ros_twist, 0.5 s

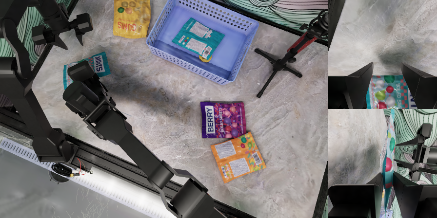R 264 308 115, 56 65 -51, 32 40 86, 11. L 348 432 84, -19 -18 -97, 64 -77 1, 52. Camera 148 -1 761, 17 8 -98, 40 -92 0

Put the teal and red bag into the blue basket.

right_twist: {linear: {x: 0.098, y: -0.097, z: 0.038}, angular: {x: -0.09, y: 0.02, z: 0.00}}
right_gripper: {position: 0.000}
left_twist: {linear: {x: 0.000, y: 0.000, z: 0.000}, angular: {x: 0.00, y: 0.00, z: 0.00}}
left_gripper: {position: 0.052}
